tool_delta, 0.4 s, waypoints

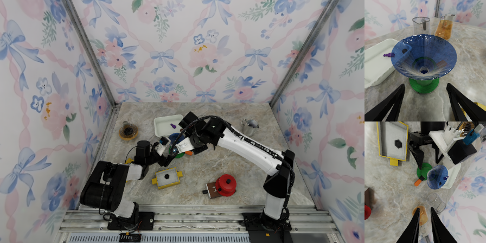R 45 665 403, -21 91 36, -43 -42 80, 21. L -63 805 444, 69 43 59, 66 -2 -75, 80. Camera 879, 1 78 63, 100 -1 0

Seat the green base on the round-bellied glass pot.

R500498504501499500501 L507495498503503502501
